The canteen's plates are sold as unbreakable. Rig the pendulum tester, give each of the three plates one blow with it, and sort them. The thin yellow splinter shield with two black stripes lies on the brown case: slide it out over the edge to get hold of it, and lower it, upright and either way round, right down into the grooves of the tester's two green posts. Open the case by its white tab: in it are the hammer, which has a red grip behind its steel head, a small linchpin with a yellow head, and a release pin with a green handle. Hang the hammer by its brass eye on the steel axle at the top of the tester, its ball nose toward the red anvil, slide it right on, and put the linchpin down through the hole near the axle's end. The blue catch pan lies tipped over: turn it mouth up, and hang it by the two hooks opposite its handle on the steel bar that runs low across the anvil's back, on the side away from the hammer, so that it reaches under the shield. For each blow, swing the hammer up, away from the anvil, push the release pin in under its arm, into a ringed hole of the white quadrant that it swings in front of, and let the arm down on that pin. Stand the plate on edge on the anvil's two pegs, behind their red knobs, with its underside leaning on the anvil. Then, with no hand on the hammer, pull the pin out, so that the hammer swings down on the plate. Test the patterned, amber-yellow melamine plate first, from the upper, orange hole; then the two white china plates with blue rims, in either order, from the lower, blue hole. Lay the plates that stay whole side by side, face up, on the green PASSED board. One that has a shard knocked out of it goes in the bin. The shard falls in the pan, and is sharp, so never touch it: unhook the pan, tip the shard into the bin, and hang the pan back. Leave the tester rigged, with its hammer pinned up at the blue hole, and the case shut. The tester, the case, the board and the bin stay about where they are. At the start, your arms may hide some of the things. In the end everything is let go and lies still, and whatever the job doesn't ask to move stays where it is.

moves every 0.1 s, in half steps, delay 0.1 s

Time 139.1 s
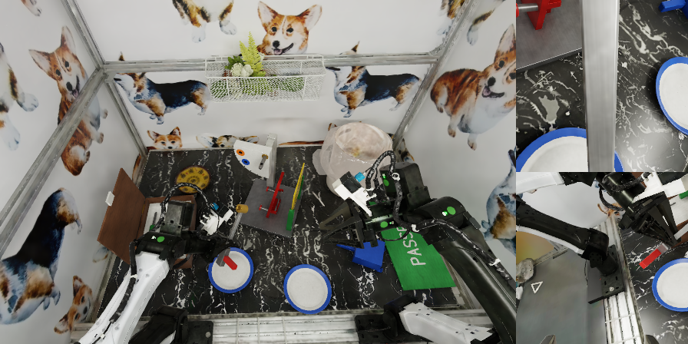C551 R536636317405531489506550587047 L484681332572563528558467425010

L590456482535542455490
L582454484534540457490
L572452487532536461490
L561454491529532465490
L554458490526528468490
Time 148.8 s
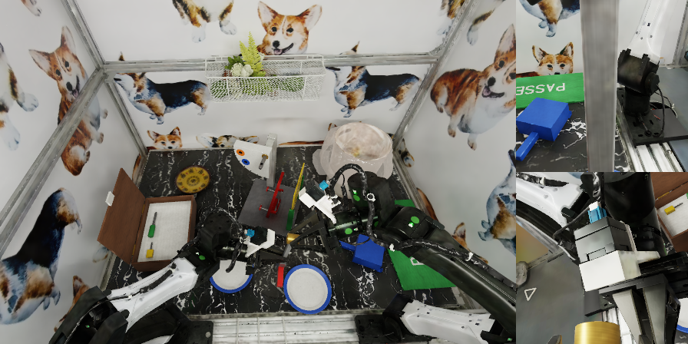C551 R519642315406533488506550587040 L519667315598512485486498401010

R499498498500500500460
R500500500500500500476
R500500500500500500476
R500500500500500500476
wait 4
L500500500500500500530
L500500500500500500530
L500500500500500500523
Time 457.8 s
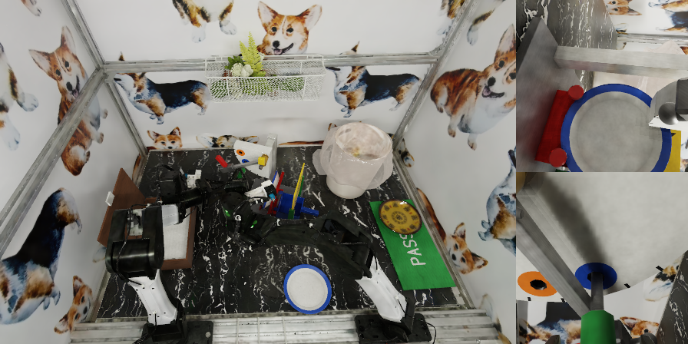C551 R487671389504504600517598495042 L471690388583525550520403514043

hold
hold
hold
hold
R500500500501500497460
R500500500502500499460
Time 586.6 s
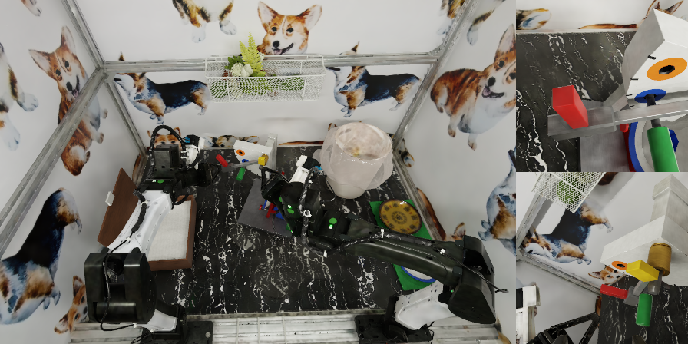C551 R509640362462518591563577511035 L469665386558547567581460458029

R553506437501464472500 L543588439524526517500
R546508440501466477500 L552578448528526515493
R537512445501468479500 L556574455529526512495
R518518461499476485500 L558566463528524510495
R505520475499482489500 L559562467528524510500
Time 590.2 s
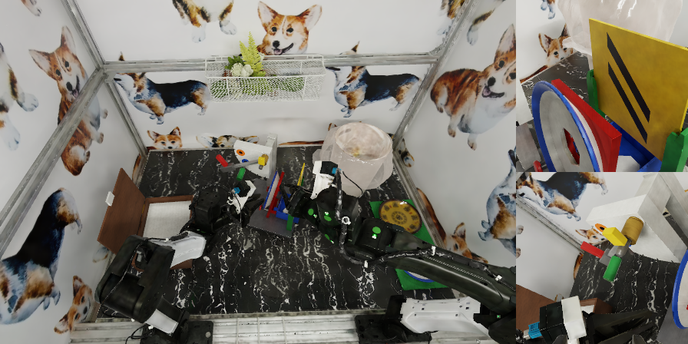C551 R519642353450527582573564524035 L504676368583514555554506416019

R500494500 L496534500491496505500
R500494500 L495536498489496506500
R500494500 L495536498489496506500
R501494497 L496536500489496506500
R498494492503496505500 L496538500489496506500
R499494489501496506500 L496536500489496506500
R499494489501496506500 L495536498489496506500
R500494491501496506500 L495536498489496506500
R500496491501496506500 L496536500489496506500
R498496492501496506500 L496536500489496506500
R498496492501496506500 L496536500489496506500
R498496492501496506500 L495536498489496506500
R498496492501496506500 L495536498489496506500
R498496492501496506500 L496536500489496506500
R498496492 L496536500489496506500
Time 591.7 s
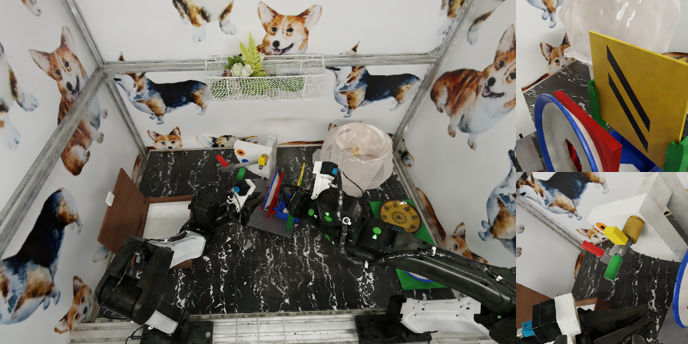C551 R519642352449526582572565525035 L504676368583514555554506416019

R497496495 L495536498489496506500
L496536500489496506500
L496536500489496506500
L496536500489496506500
L495536498489496506500
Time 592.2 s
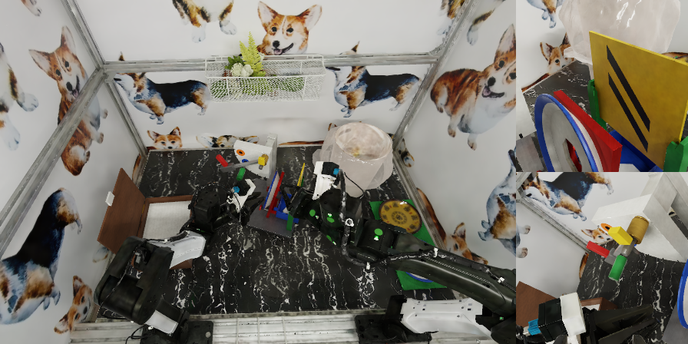C551 R519641352448525582571566526035 L504676368583514555554506416019

L495536498489496506500
L495536498489496506500
L495536498489496506500
L492554497486494507500
L487588496477492512500
L484596495474490516500
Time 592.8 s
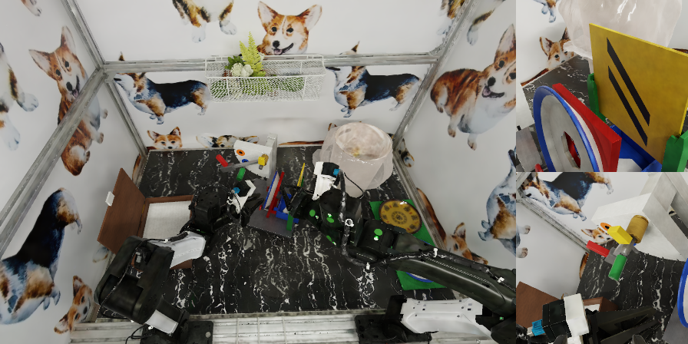C551 R519641352448525582570566525035 L503681368582518555555503417019

L487570496481492512500
L490536498490494507500
L496516500
L496514500
L497512499
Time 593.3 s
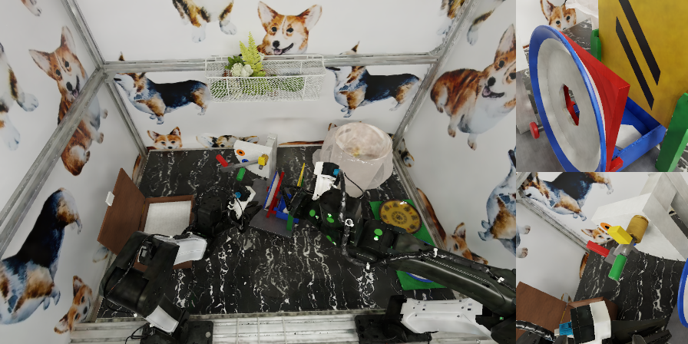C551 R519641352448525582570566525035 L501688368579525556558500419019

L497512499
L497512499
L497512499
L497512499
L497512499
L499512498
L499512498
L499510498
L499506498
L499506498
L499506498
L500504500
L500504500
L500504500
L500504500
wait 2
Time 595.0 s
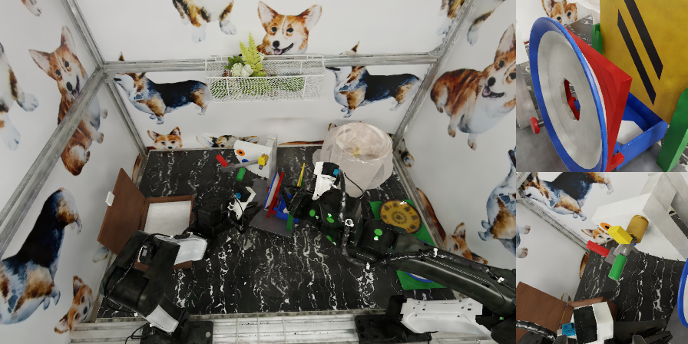C551 R519641352448525582570566525035 L501689368578527556559499419019

hold
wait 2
L510504506
L520506512
L528506519
L530492527507500496500
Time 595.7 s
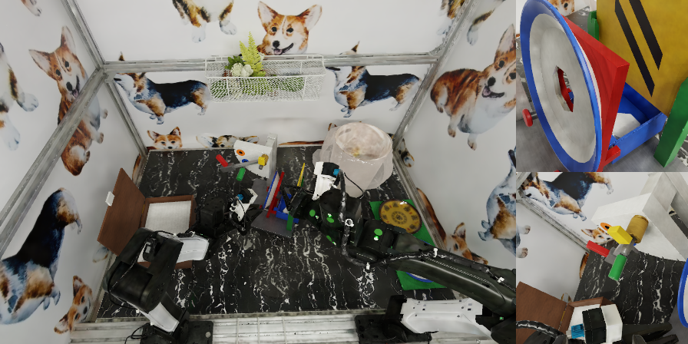C551 R519641352448525582570566525035 L503694367578531554558498418019

L525478530511498494500
L521474527511498494500
L518474527511498494500
L520474526511498494500
L516476521509498495500
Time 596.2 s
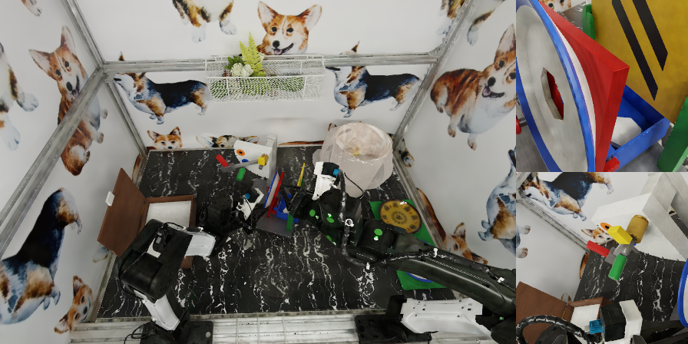C551 R519641352448525582570566525035 L507695370578530555558499418019

L515476519508498494500
L512474519508500494500
L513476520508500494500
L515476519506498495500
L513474516506498495500
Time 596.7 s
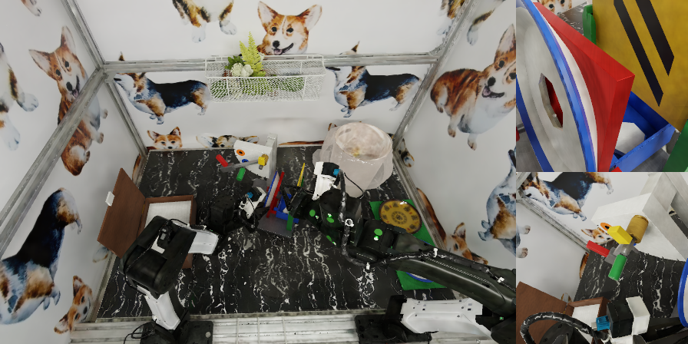C551 R519641352448525582570566525035 L508696371578530555558500418019

L509474513506500495500
L505476513505500493500
L505476513505500493500
L506476512505500493500
L506476511505500493500
L506476511505500493500
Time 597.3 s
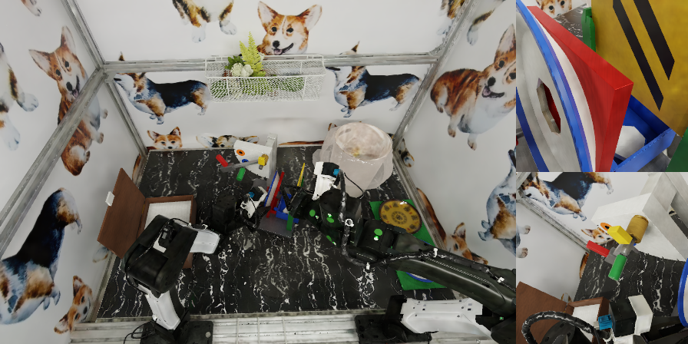C551 R519641352448525582570566525035 L509695372578530555558500418019

L504476512506500495500
L506476511506500495500
L506476511506500495500
L504476512505500493500
L504476512505500493500
L504476512506500495500
L506476511506500495500
L506476511506500495500
L506476511505500493500
L504476512506500495500
L504476512506500495500
L504476512506500495500
L506476511505500493500
L506476511505500493500
L506478511504500495500
L505482509504500495500
L505482509
L504486507
L502486508
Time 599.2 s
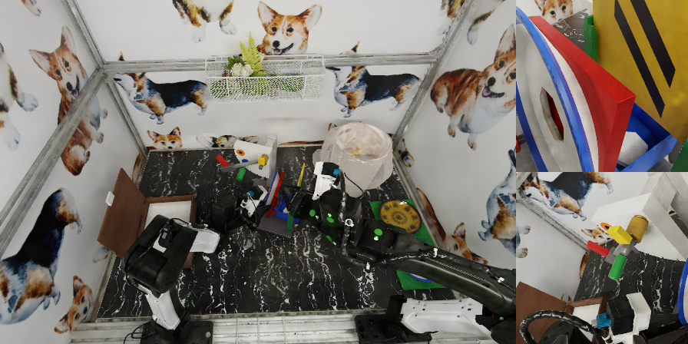C551 R519641352448525582570566525035 L510694372578529556558501419019

L502486508
L504486507
L504486507
L504486507
L502486508
L504486507
L504486507
L504486507
L502486508
L502486508
L503486505
L503488505
L503488505
L502488504
L504488503
L504488503
L502488504
L503488505
L502488504
L502488504
L502488504
L502488504
L502488504
L505486504
L507486505
L507486505
L505488504
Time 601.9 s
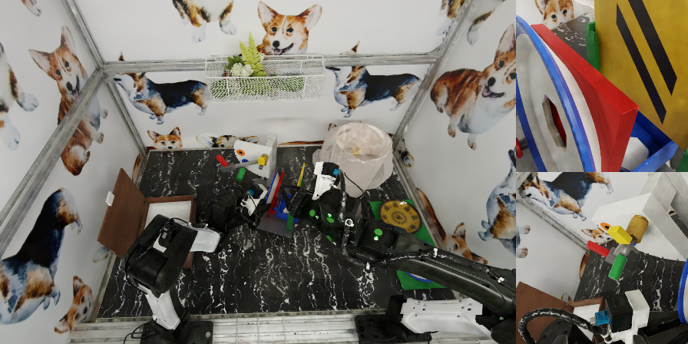C551 R519641352448525582570566525035 L510693373578527556558501419019

L504492503
L503494501
L503496501
hold
hold
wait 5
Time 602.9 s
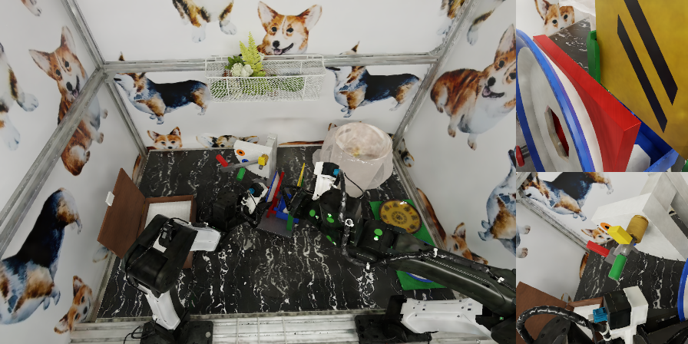C551 R519641352448525582570566525035 L511692374578526556558501419019

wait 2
L497500499500500500481
L497500499500500500481
L500492500500500500494
L503484496
L503476496
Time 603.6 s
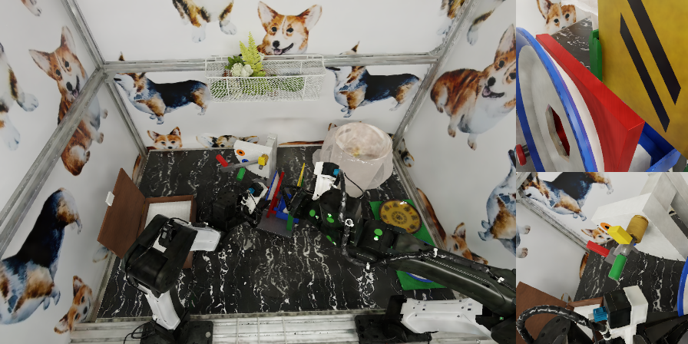C551 R519641352448525582570566525035 L510692374578527557559501419004

L503470496
L503464496
L503456496
L504452498505500497496
L504448498507500496496
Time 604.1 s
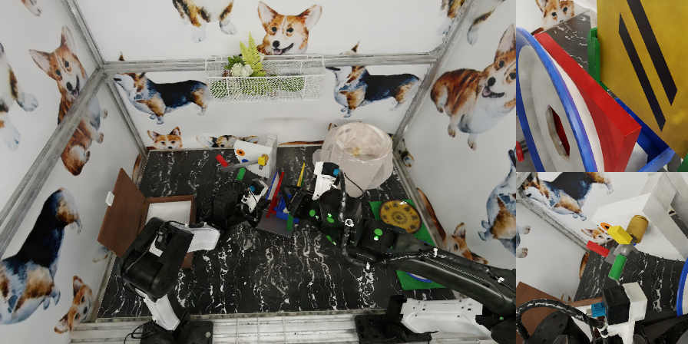C551 R519641352448525582570566525035 L510690373578530555559498419004

L504454500509500495496
L503462501509500495496
L502468504509500495496
L502470504510502497496
L502468504510502497496
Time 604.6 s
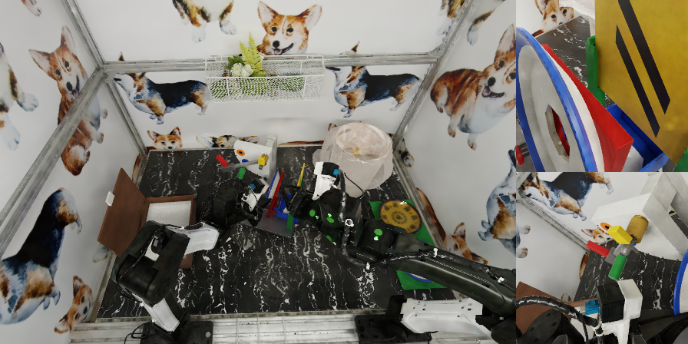C551 R519641352448525582570566525035 L511688373577531555559498419004

L502468504510502497496
L502468504510502497496
L501468502512502496496
L501468502512502496496
L501468502512502496496
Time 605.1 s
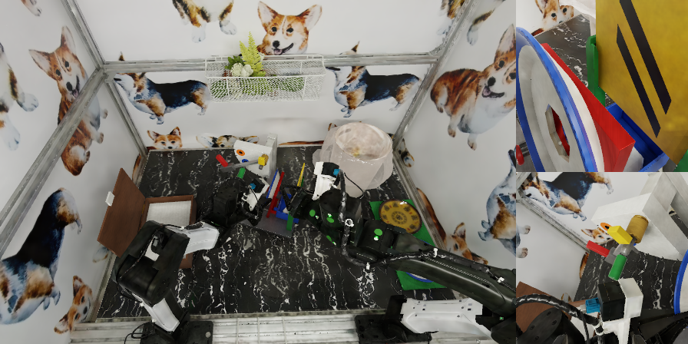C551 R519641352448525582570566525035 L511688373577531555559498419004

L501468502512502496496
L501468502512502496496
L501468502512502496496
L503468501512502496496
L501470502512502496496
L501476502509502495496
L503480501507502496496
L503482501507502496496
L503482501507502496496
L503482501507502496496
L503482501507502496496
L503482501507502496496
L503482501507502496496
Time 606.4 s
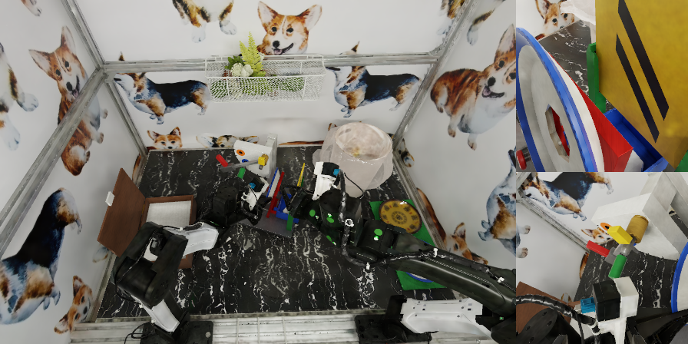C551 R519641352448525582570566525035 L511686373578529556559499419004

L503486501505502497496
L503490501
L502494499
L502496499
L500496500
R503500496503496492500 L494494485
R503502494504492487500 L488494468
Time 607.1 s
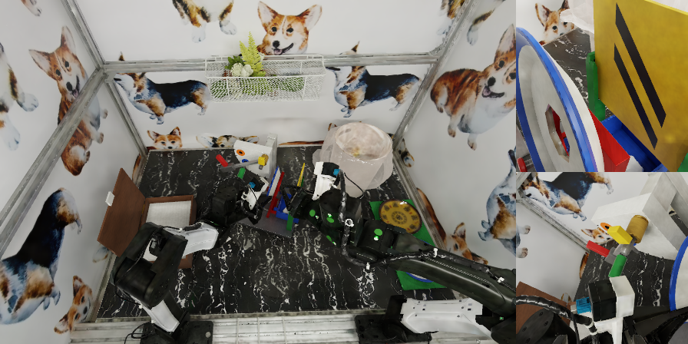C551 R519641352448525582571566525035 L511684373578527556558499419004

R507504487509486475500 L480494449498500501496
R508504480515478468500 L475504439
R510506477518474461500 L474512437493500504496
R512510476518470457500 L473522435489498506496
R512518476519470454500 L472530433488498506496
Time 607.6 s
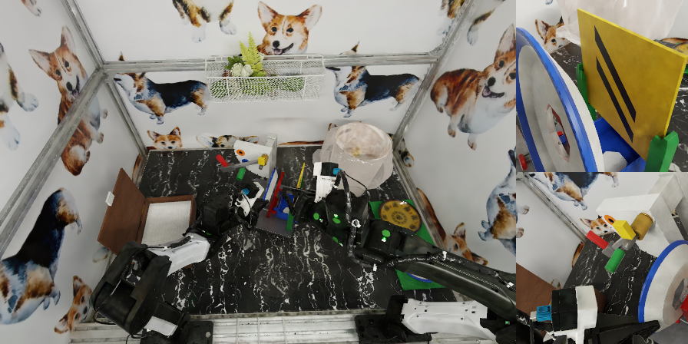C551 R521640349443526578577551539035 L507678363579523556558502418004

R509524475518468452500 L472534429486498507496
R509524473518466452500 L468538426488496506496
R510524472518466452500 L468540424488496506496
R510522472519466454500 L467544427490496507496
R509520470519466454500 L469542431491496509496
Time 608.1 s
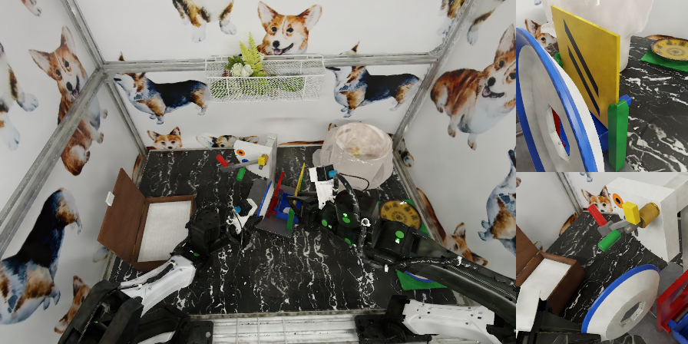C551 R524643345438534570578525557035 L502677348581521555556503417004

R509518470520466456500 L471540441493498517496
R510514472520464456500 L475538448496502522496
R513508473521464458500 L477542451500506531496
R513504473522464459500 L478552448504510538496
R512498471523464461500 L485558449510516542496
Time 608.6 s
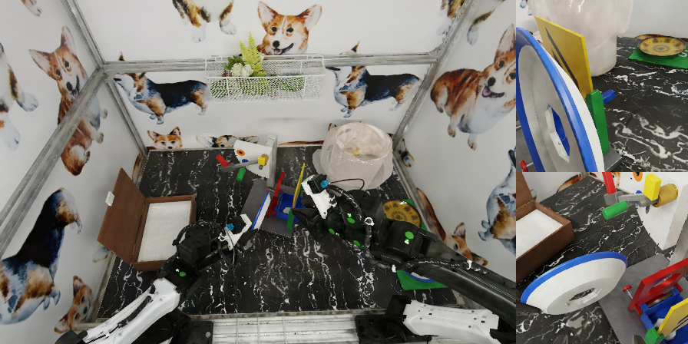C551 R526648340435544563568497573035 L499674337582522553552513415004

R512496471524462463500 L489558454516518544496
R513496473524462463500 L497558463521520541496
R513498473524462463500 L503552467525522539496
R513500473521462462500 L509546473530524536496
R515500472521462462500 L512542476531526534496
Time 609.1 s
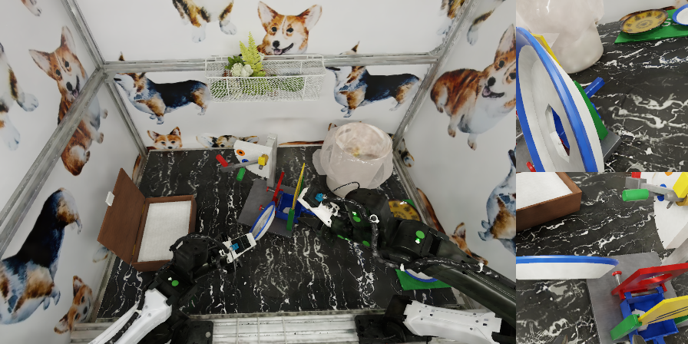C551 R529649336434552555548472583035 L499676330584527548536538415004

R515500472521462462500 L516538478533526533496
R517504471521462462500 L521536480534526530496
R517506471519460463500 L524532481536528531496
R517506473519460463500 L525528483536526531496
R517506473520460465500 L524522485535524529496
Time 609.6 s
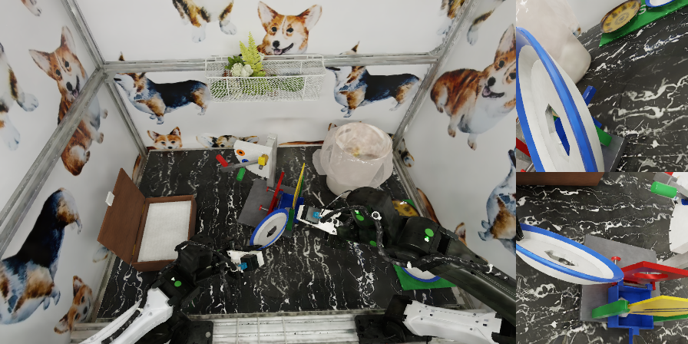C551 R532650332436560548520453586035 L503679326586531540514562422004

R517506473520460465500 L525512487536520526496
R517508473517460464500 L520506494533514525496
R517506473517458464500 L516506501531510525496
R517506473517458464500 L513512504528506524496
R517512473517458464500 L512520505525506526496
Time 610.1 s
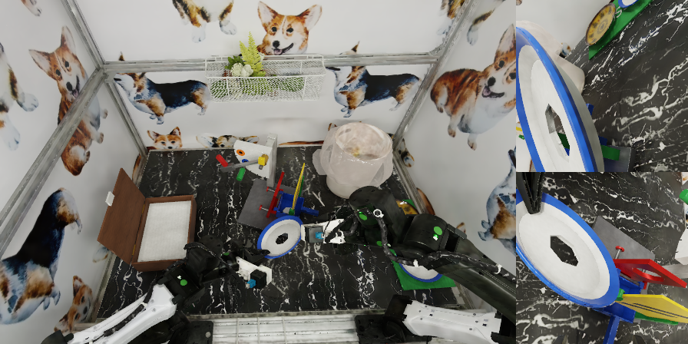C551 R536651328440568542489441580035 L508679323588533536496578437004

R519514472516458465500 L512524505524504524496
R519514472516458465500 L513520507524504524496
R519512472515458463500 L513518507523502522496
R519512472513458464500 L511512508521502518496
R519512472513456464500 L506512511515500515496
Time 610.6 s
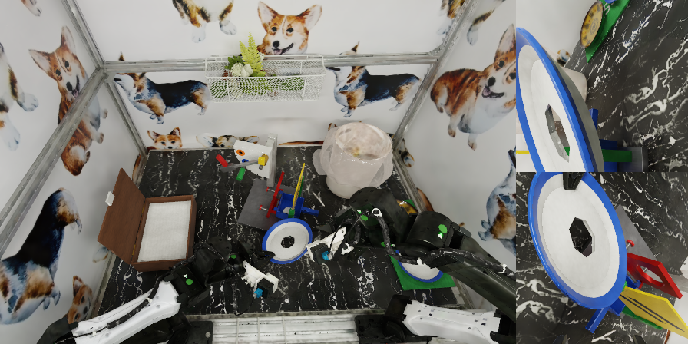C551 R539654325446575537459438567035 L511680322586537535484585450004

R520512474512460467500 L501512511507498510496
R516510478510468472500 L498510510502496508496
R514508479509470475500 L500510509501496506496
R515508481508470476500 L499510507498496505496
R516506483508472476500 L499510507498496505496
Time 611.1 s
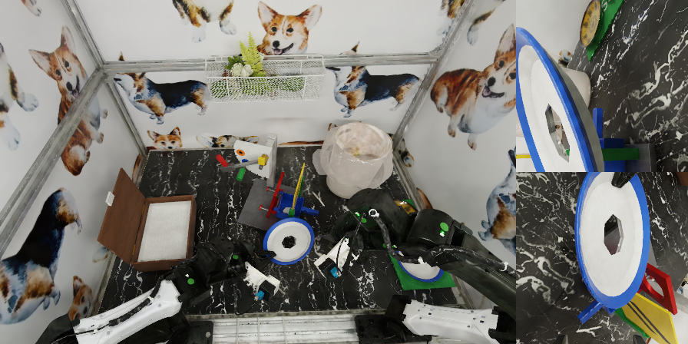C551 R542655322451581533438441552035 L511681322585537536482587454004

R514506484507474478500 L501510506498496505496
R514504484505476479500 L501510506498496505496
R511504487503484485500 L501510506498496505496
R508502489501490488500 L499510507497496504496
R504502491498494492500 L499510507497496504496
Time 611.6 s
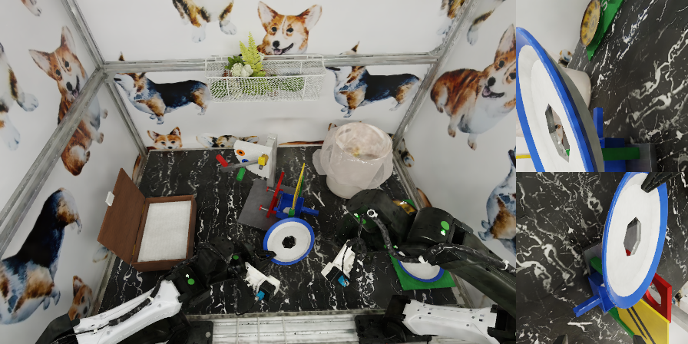C551 R544656320455584531427445542035 L511681322585537537482587455004

R503500494497496495500 L499510507497496504496
R502498495 L499510507497496504496
R502498495 L499510507497496504496
R503498494 L499510507497496504496
R502498495 L500508504
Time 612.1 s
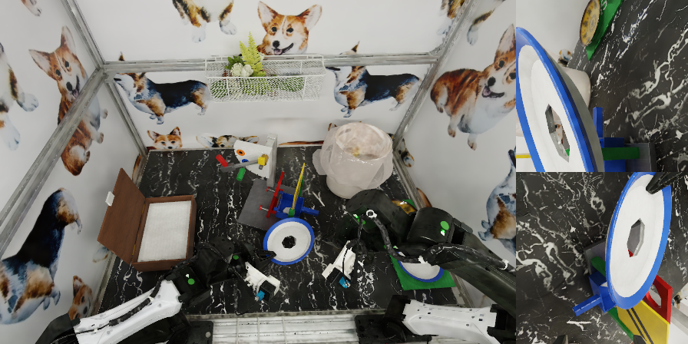C551 R544656320456584531426446540035 L511681322585538537481587454004

R503498494 L500504504
R502498495
R502498495
R502498495
R502500495
R489514497
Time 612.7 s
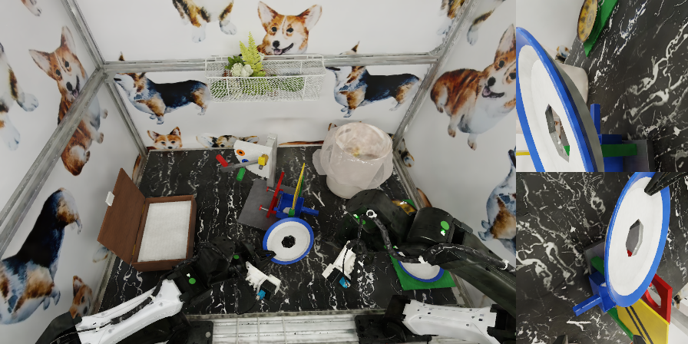C551 R544656320456584531426446540035 L511682323584539538481587454004

R476528501
R464544505501498497500
R458554510
R467542510
R469532514502506504500
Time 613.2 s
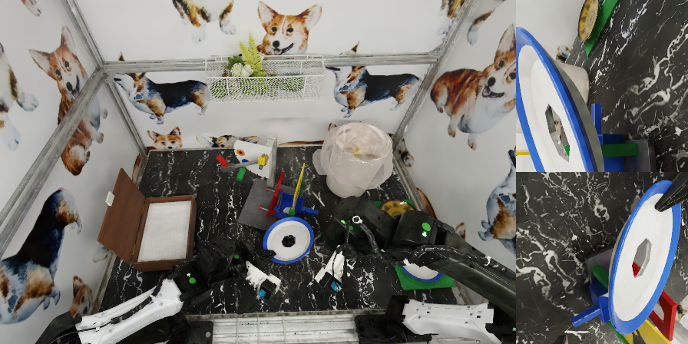C551 R539663320457585529423449538035 L511681323584539538481587454004

R473528514500506504500
R477526512
R480526510
R482526509
R486526507
